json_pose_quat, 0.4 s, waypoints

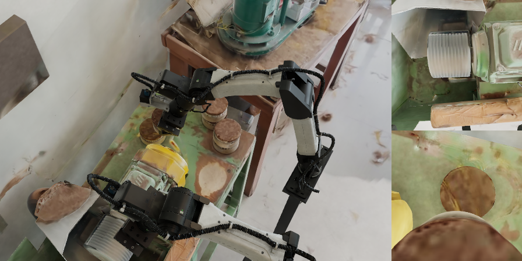R 435 -78 140, 42 14 -89, 32 -95 0, 84. L 273 273 316, 49 0 -87, 1 -100 0, 94. Camera -35 513 1334, 27 -44 -86, -85 -52 0
{"right": {"position": [0.435, -0.078, 0.140], "rotation": [0.037, -0.961, -0.156, -0.227], "gripper": 0.084}, "left": {"position": [0.273, 0.273, 0.316], "rotation": [0.000, -0.968, -0.006, -0.252], "gripper": 0.094}}

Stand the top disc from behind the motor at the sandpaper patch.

{"right": {"position": [0.280, -0.065, 0.145], "rotation": [0.047, -0.952, -0.180, -0.245], "gripper": 0.079}}
